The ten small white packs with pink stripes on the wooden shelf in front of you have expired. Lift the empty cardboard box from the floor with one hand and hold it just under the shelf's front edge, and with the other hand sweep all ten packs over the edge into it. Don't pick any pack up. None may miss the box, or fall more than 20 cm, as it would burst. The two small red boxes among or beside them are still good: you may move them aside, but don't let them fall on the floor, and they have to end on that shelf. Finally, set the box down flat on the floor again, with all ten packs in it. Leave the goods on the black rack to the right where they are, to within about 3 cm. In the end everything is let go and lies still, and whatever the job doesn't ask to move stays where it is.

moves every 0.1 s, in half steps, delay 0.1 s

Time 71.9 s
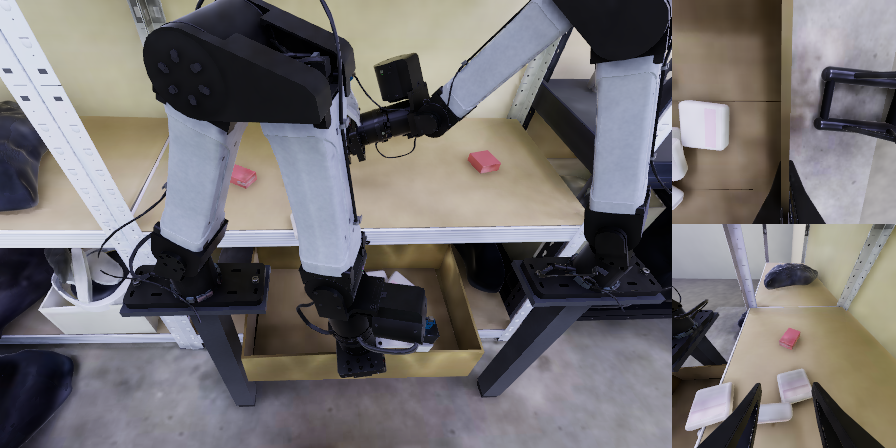C546 R486598400407536503502497600053 L513648314523597500504499400005

R478542545491498491500
R474544547490498490500
R466544560491498491500
R466546570491498491500
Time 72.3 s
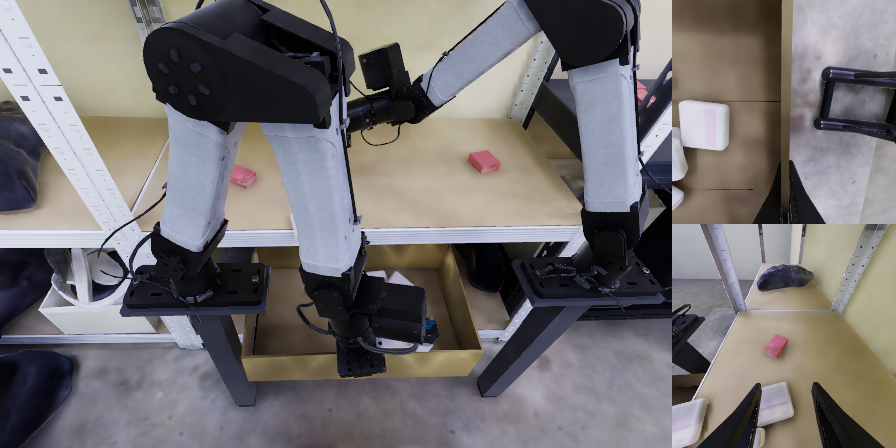C546 R479597409407536502501496600053 L513648314523597500504499400005

R468550569489498491500
R468554566488498489500
R473560555488498489500
R478566545488498489500
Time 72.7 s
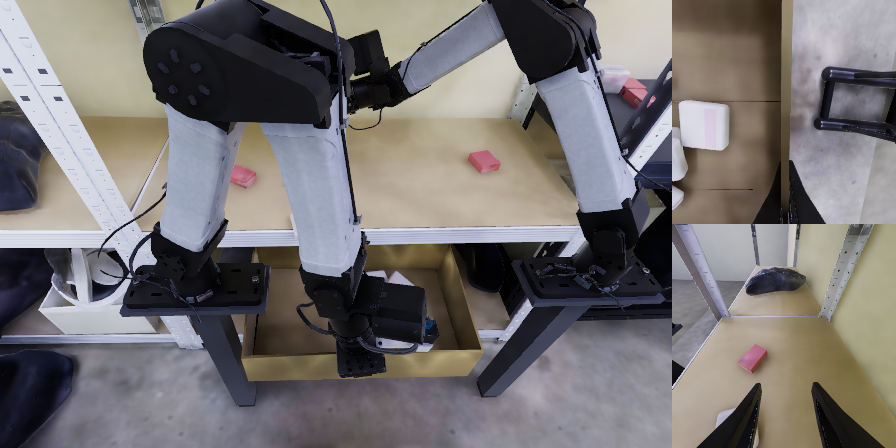C546 R472595422406535503501495600053 L513648314523597500504499400005

R486580532487498492500
R489592522488498494500
R497604509488498496500
R500604503490500500500
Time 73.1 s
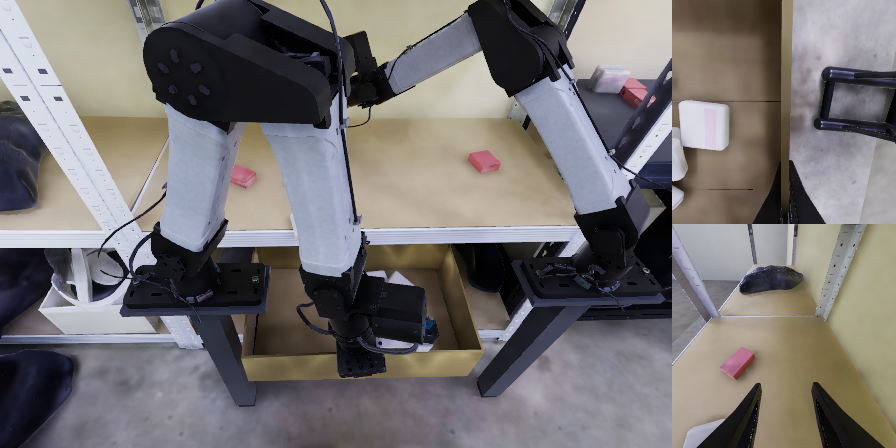C546 R468600428407536502501497600053 L513648314523597500504499400005

R500590500492500503500
R500572500496500508500
R502566499493500507500
R505566497492500506500
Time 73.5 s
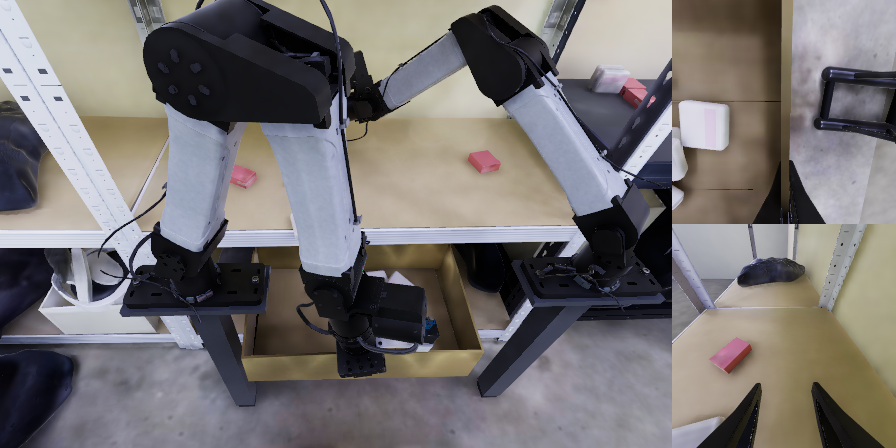C546 R467608428406535501500497600053 L513648314523597500504499400005

R508566494491500504500
R508568494491500501500
R510570493491502501500
R510574490490502500500
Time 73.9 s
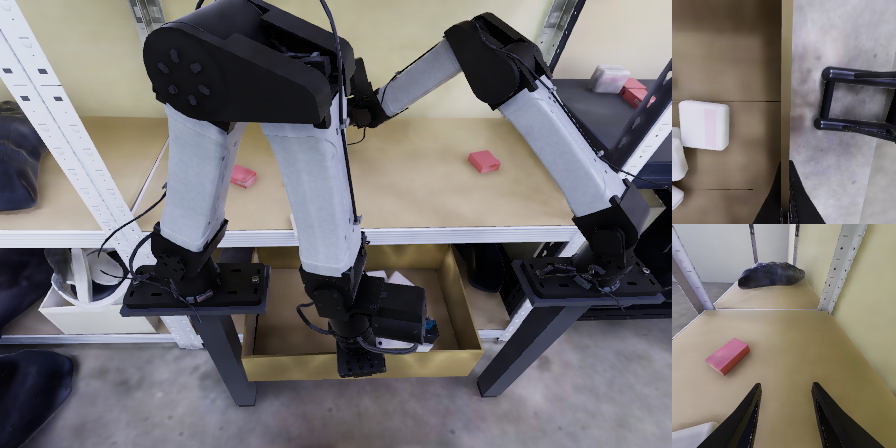C546 R466609428405532501500496600053 L513648314523597500504499400005

R510574490488502501500
R510570490489502498500
R512564489489500498500
R512560489489500498500
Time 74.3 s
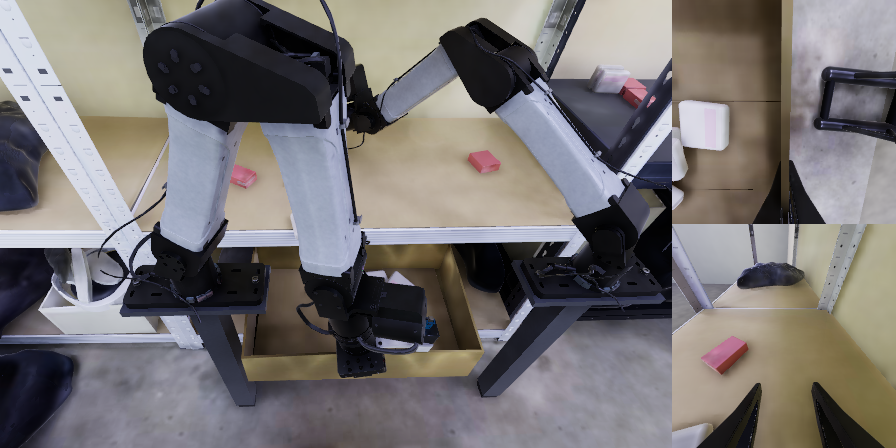C546 R466611429405530501500496600053 L513648314523597500504499400005

R512560489489500498500
R513562491488500496500
R513564491488502496500
R513558491488502494500
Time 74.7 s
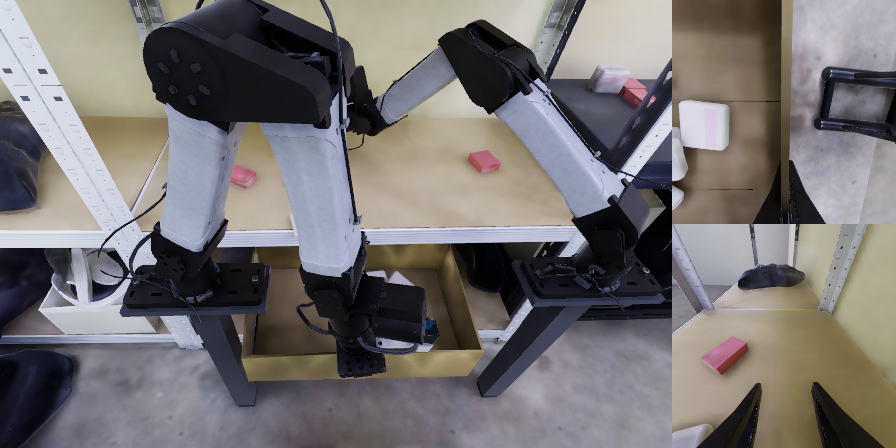C546 R466612428404529501500496600053 L513648314523597500504499400005

R509534496492502496500
R501504502
R499488506
R499490506
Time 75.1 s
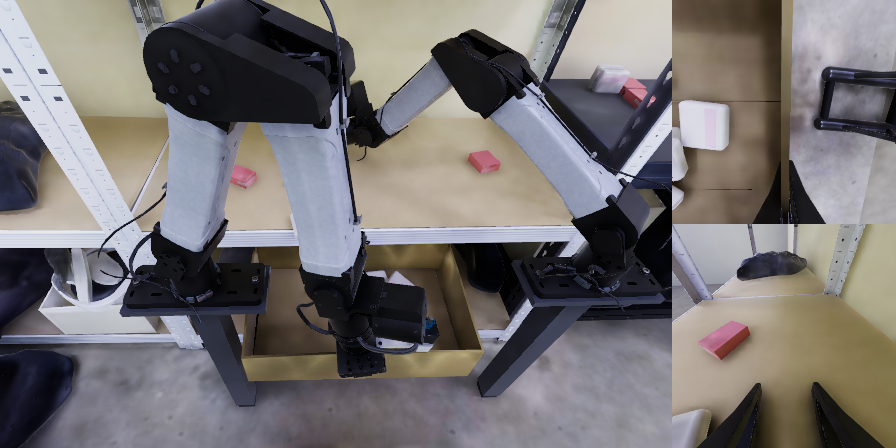C546 R467620426405532500500502600053 L513648314523597500504499400005

R501490504
R500492503
R498492501
R498492501
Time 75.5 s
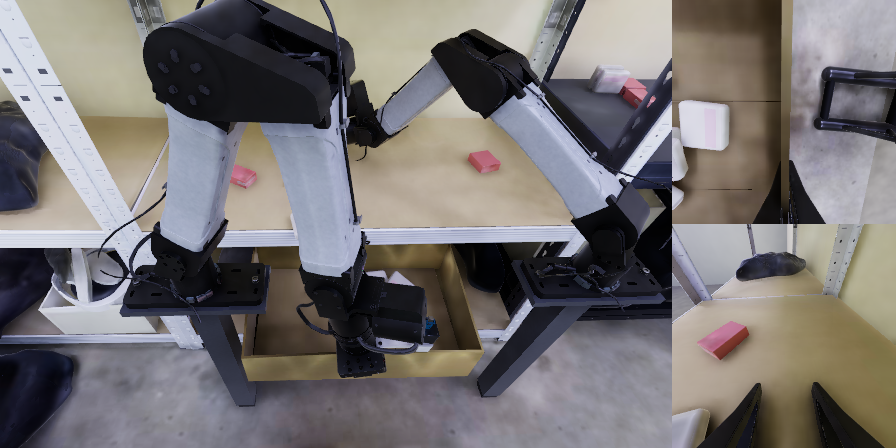C546 R468620427405532500501502600053 L513648314523597500504499400005

R498492501
R498492501
R498492501
R499492491
R500494483
R505494465
R505492448
R508492428
R504492412499500498500
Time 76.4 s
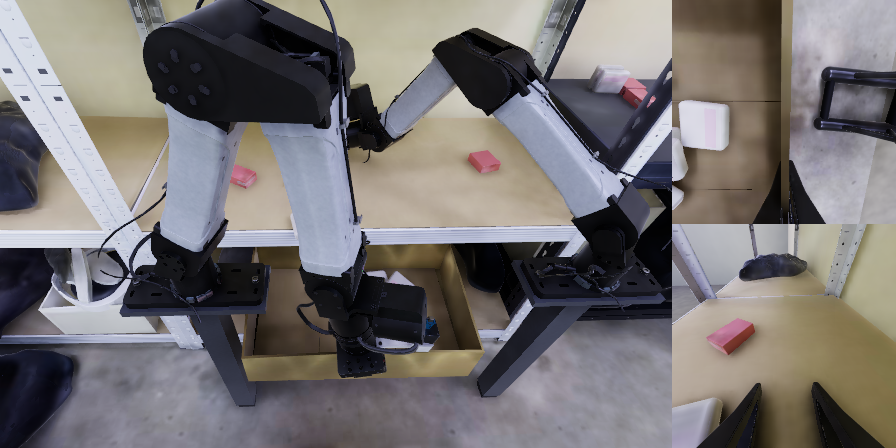C546 R470620423405531500501500600053 L513648314523597500504499400005

R501492411
R501490411
R504490412500502500500
R508490409
